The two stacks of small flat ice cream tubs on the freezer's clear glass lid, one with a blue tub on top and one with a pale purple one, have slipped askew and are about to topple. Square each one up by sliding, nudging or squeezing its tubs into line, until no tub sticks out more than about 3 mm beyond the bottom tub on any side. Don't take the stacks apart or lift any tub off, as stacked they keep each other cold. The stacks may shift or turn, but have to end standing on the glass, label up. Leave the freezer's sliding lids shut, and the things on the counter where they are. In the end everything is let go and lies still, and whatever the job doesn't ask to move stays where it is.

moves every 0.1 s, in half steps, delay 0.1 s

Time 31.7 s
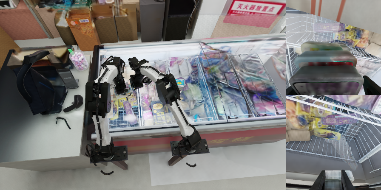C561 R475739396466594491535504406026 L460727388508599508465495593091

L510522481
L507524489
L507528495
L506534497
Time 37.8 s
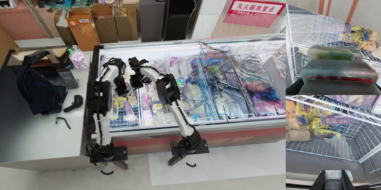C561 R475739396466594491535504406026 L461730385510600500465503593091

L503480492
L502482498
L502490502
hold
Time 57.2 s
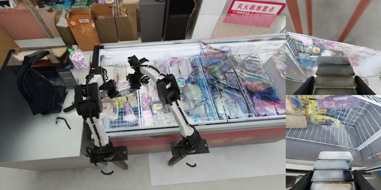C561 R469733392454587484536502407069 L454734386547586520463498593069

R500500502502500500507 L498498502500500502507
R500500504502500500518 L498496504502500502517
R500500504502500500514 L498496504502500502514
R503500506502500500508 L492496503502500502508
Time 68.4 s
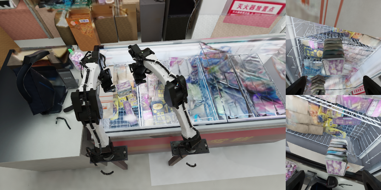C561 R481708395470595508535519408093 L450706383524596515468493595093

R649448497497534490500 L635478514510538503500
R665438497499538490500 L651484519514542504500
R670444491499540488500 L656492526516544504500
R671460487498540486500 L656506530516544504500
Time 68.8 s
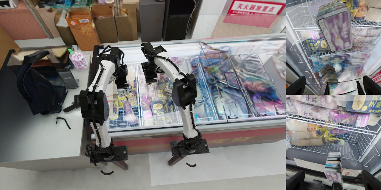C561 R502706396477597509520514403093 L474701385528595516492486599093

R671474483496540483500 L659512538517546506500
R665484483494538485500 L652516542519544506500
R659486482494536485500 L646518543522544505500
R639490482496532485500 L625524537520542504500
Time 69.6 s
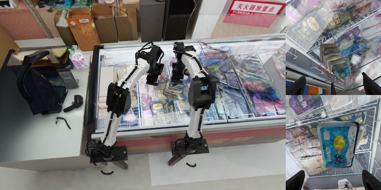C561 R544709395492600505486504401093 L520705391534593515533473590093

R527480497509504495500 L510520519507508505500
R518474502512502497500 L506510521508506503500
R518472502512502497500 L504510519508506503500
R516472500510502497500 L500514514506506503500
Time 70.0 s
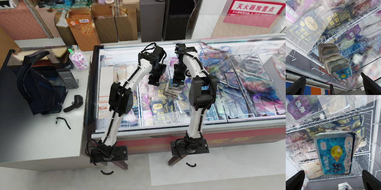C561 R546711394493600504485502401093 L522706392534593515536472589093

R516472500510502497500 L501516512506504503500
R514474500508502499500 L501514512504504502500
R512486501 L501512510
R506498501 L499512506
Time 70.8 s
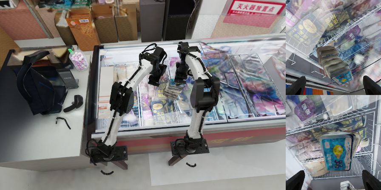C561 R548706394494599509483507402093 L522709394533593516539471587093

R498504500 L500492500
R498504500 L500492500
R498504500 L500494500
R498504500 L500494500
R498504500 L500494500
R498504500 L500494498
R502510500 L500494498
R506516501 L500494498
R512528501 L500496500
R520534502
R522538505 L500498500
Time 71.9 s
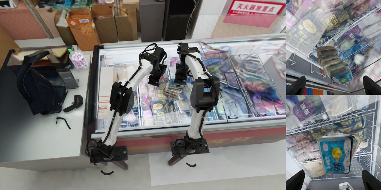C561 R549709394494600507484506402093 L522709394533593516539471587093

R519538508 L500500498
R509532507504502500500 L500504498498500500500
R502528504506504501500 L500506498
R498526500506508501500 L498510498494500499500
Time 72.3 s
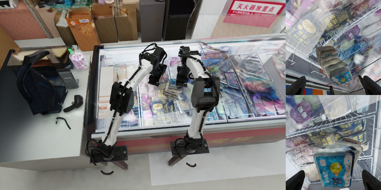C561 R551715393494600507483505402093 L523708394533593516539471587093

R494520497508512501500 L500512498494500499500
R490514497512514501500 L500516496492500499500
R490506497514516502500 L503520494492500501500
R488502499516516502500 L502524496490500501496
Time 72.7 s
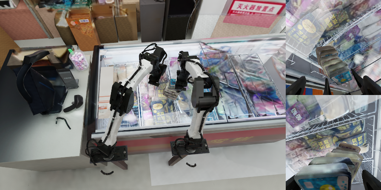C561 R552721391494600505481504402093 L523708394533593516539471587093

R486502500516514502500 L502528496488500501500
R484504500514514502500 L501536494486500500495
R484506500514512502500 L499546492484500502500
R484506502512512501500 L499552490482500502500
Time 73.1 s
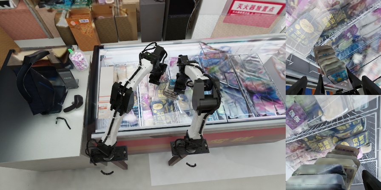C561 R550725388494599508475507403093 L523707395534592518539469587088

R486506502512512501500 L499552490480500502500
R487506505512510501500 L499550490480500502500
R489508505512510503500 L497548492480500502500
R489506505510508503500 L495548489480500502494
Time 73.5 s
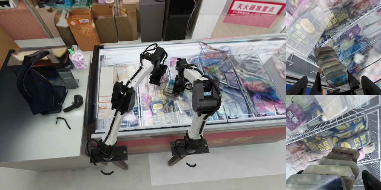C561 R549729387494599511471509405093 L524711396534593515539472587087

R489504507510508503500 L493548487480500502494
R489502507508506503500 L493550487480500502495
R487502507507506505500 L495550487480500502500
R487500505506506505500 L495550487480500502500
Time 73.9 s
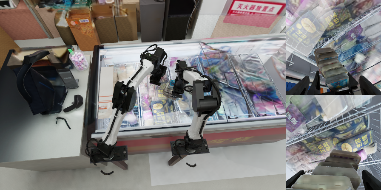C561 R549732387494599513469510405093 L524713396534593513539474588081

R486500500504506504500 L495550487480502502500
R485500492499504506491 L494550485477502503494
R483500488497504506491 L493550487477502503494
R482500482493504505481 L492552485477502503494
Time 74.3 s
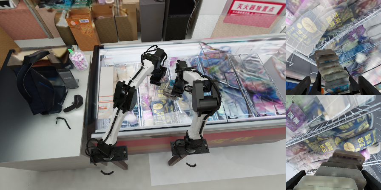C561 R549732388494599515468512406088 L525716396534594510539476589076

R481500476491502507486 L490554481477502503500
R479500471489502507483 L490554481477502503495
R481500474489502507490 L494552483480502502500
R483500476489502507492 L494552483480502502495
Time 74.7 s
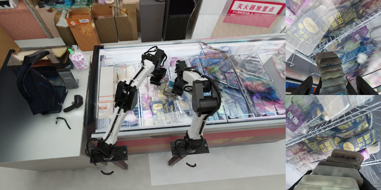C561 R549732387494599514467511406066 L525719396533594507539480590070

R482500478491502507500 L494552483480502502500
R484500480491502507504 L494552483480502502495
R484502480493502507500 L494552485480502502500
R486500480493502507531 L492552483479502504495
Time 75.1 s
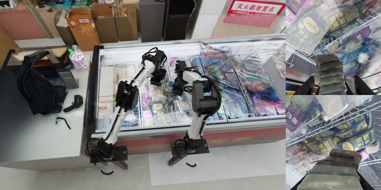C561 R548732387494599514467511406065 L525722396534594504539482590064

R490498483495504507527 L492552483481502504500
R504494482499504510515 L492554481481500504491
R518488482503504512500 L492554481479500504492
R537484476506504519500 L492562481479500504485
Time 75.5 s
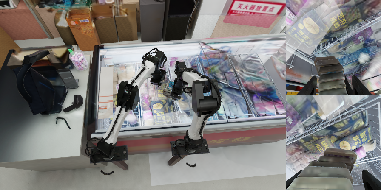C561 R547733385491599511466508406093 L525724397533594503540483590057

R555482476510506521500 L494568483479500504489
R563480477513504524500 L494564483479500504484
R560478483517500524500 L496560485481500504489
R545478493521498525500 L495556487482500502490
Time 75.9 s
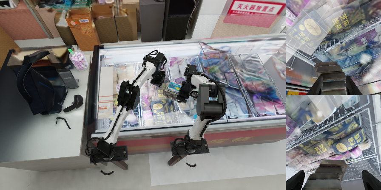C561 R556732378482598511459503409094 L526729397532595500540486591035

R534480502522496523500 L494552483482500502495
R515484510522492521494 L496546481482500502500
R504484517522492517494 L496544479484500502500
R498494520519492510464 L498544480484500502500
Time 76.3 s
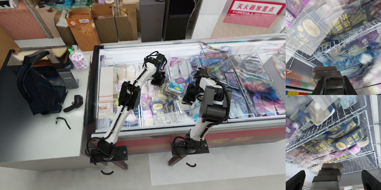C561 R562731375472595514457501410092 L526732398532595500540487591028

R497502524516494504467 L499544476482500502500
R499510526514496502460 L501548474482500502500
R499520526512498499472 L503548474482500500500
R497522522510498499483 L505546474484500500500
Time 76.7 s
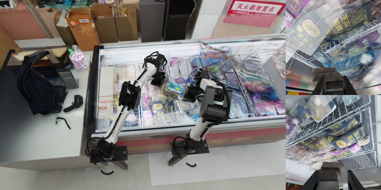C561 R561732375469593518459504409039 L526733398532595499540487591028

R495522522508498501500 L507546475484500500500
R492518521508498501500 L507548475484500500500
R489516523508498503500 L505546474484500500500
R490514519506500503500 L505548472484500500500
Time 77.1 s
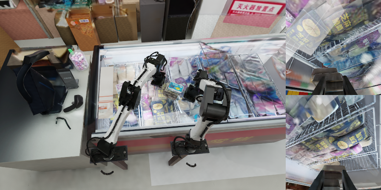C561 R561734376469593519460505409029 L527734397533595499540488591028

R492512519506500505500 L505548472484500502500
R494508515506500505500 L505544472484500502500
R494508513506500503500 L505538474484500500500
R496506514 L505538474484500500500
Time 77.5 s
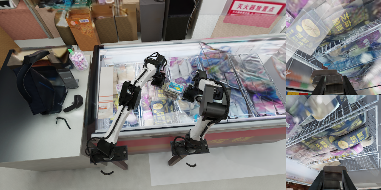C561 R560735377468593520460506409029 L527735398533594499540487591028

R497506512 L505538474484500500500
R497504512 L505538476486500502500
R497502508 L503536476486500502500
R498502504 L502526480490498503500
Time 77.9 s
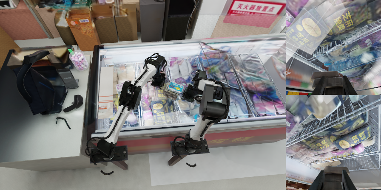C561 R560736378468592521460507409029 L527737396533594496540490591028

L500510486494498501500
L497500492
L496496498
L498490502
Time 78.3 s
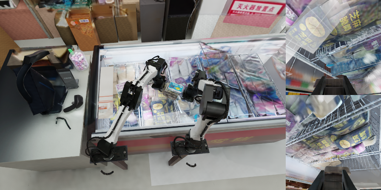C561 R559736379467592522460508409029 L528741394532594492540494591028

L498490502
L498490502
L498492502
L498492502
L498492502
L498492502
L500490502
L500490504
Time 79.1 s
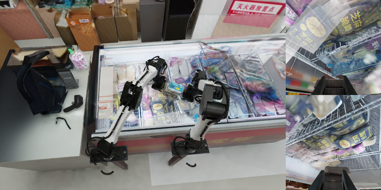C561 R559736379467592522460507409029 L528741394532594492540495592028

L500488504
L500488504
R498500502 L502488502
R494500503 L504488502500500498500
R485498508500502500500 L508490499500502496500
R479498512 L512492497499502494500
R476498515500504500500 L519492494499504492500
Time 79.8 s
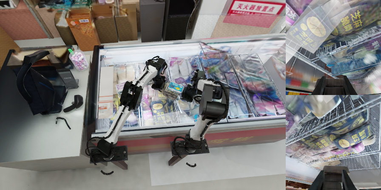C561 R558736378467592521460507408029 L528741394532594491540495592028

R478496518500506498500 L523492493499504492500
R482496518500506498500 L523494495499504492500
R488494519502506498500 L523494495499504492500
R496494520504504496500 L523494495499504492500
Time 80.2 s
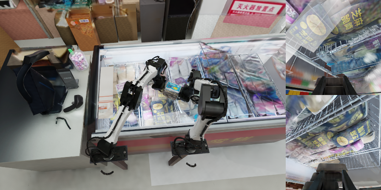C561 R553737379466592519459504409029 L528741393533594491540495592028

R502492518504504496500 L523494493499504492500
R502492518504502496500 L523494495499504492500
R504492517504502496500 L523494493499504494500
R504492517506502497500 L523494493499504494500
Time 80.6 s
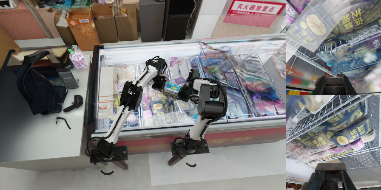C561 R552737379466592519458504409029 L528741393533594491540495592028

R504492517506500497500 L523494493499504494500
R511492513506500497500 L519498494499504494500
R517492510504500496500 L511504495
R515492510 L506506497
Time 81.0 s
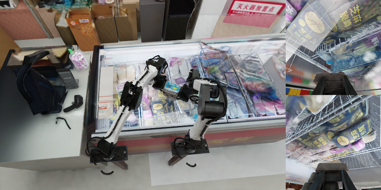C561 R552737379467592520458504410029 L529739393535593491540494591028

R515492510 L504508496
R513492510 L504508498
R513490512 L502510498
R513490512 L502508498
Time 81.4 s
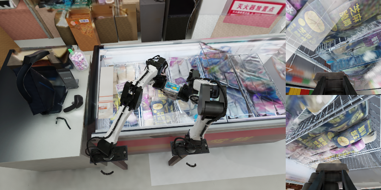C561 R553737379467592520458504409029 L530738393536593491540494591028

R515490512 L500510498
R526490505 L493510505
R538490500 L486508513
R538486498 L480500514
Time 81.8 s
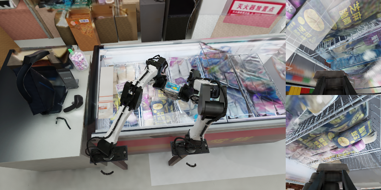C561 R554737379468592520458505410029 L531737393537592491540493591028

R533482494506498503500 L469502510497502506500
R521474492505496507500 L462506502495502509500
R515468490505496509500 L460504499495500511500
R509464489507496511500 L458508499493500509500
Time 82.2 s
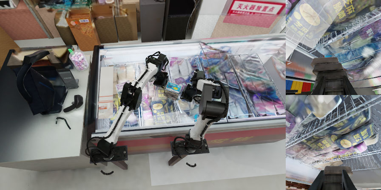C561 R558737380468592522457507410029 L532730394540591492542490590028

R505460489507496513500 L460508499491500505500
R503460492508496515540 L463512504492500501540
R503466492506496515540 L465512508492500497540
R501470494505496513540 L467514510496498500540
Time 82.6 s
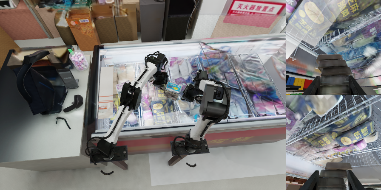C561 R559735379463590524457507410057 L531729393541590488542492590057

R501474494503498508526 L469516508498498502526
R501474494503498506517 L471516509499498506517
R503476494504498504505 L476502517
R505476494 L477494524508500503500
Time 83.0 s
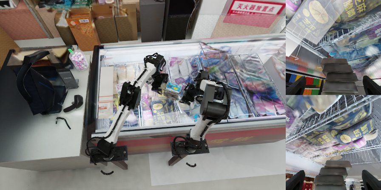C561 R559734379460588525458506410093 L529732391542590484542497591093

R504478496 L479494522508500503500
R502484498 L484494518508500503500
R500492500 L487506507
L494506499
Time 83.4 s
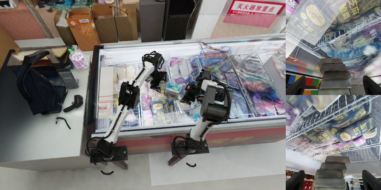C561 R559731379459587526458507409093 L527730394542590487542493591093

L496506498
L498504496
L500504496
L500502496
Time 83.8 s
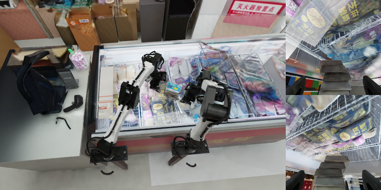C561 R559731378458587526458507409093 L527731394541590487542493590093

hold
hold
L502496500
L502494502
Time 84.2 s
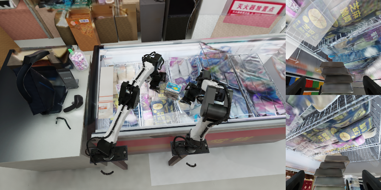C561 R559731378458587526458507409093 L526732394540591486542495591093

L502494502
R498500504500500502500 L508496499498498496500
R493500507501500506500 L512496497497498494500
R484500512501500508500 L521498492495498491500
R478502514501500510500 L529498489493498489500
R472504515501500508500 L540500484493498489500
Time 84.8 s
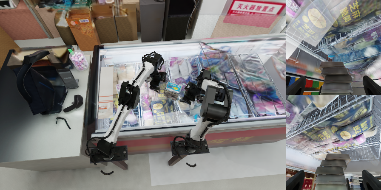C561 R559730379457586527459507409093 L527732394541590487542494590093

R468508516499500506500 L549500479493498491500
R463510520 L553502476493498493500
R461510522 L551502478493498493500
R467510522 L538504484493496493500
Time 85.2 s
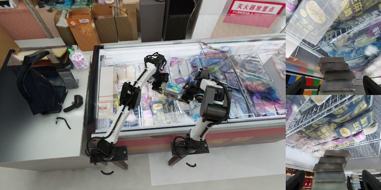C561 R556729380455585526459506409093 L531731391542590486543494590093

R472512519 L524512487491494495500
R477514511 L514518487490494497500
R479516506496502504500 L510518487490494499500
R484516502 L511506489490496497500
